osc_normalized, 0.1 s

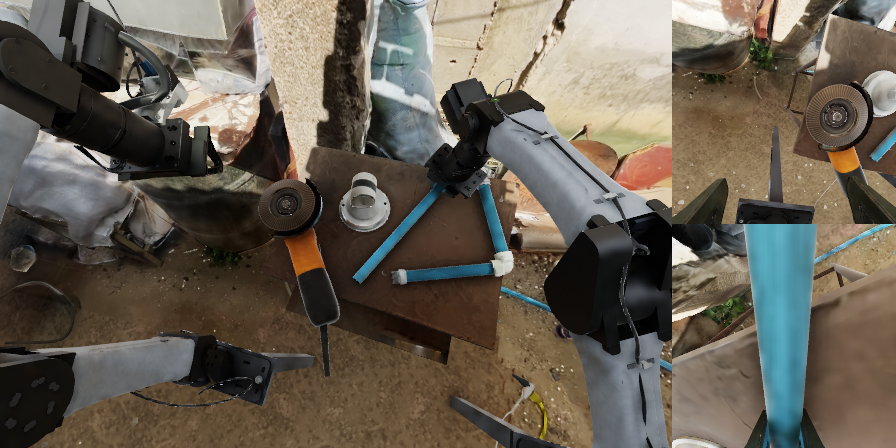R 450 -35 16, 4 20 -98, -47 -86 -20, 20. L 281 350 249, 27 -1 -96, 19 -98 7, 86. Camera 94 23 615, 35 21 -91, 25 -96 -13

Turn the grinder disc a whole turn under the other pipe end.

[0.000, 0.000, 0.000, 0.000, 0.000, 0.000, 1.00, 0.000, 0.000, 0.000, 0.000, 0.000, 0.000, -0.88]
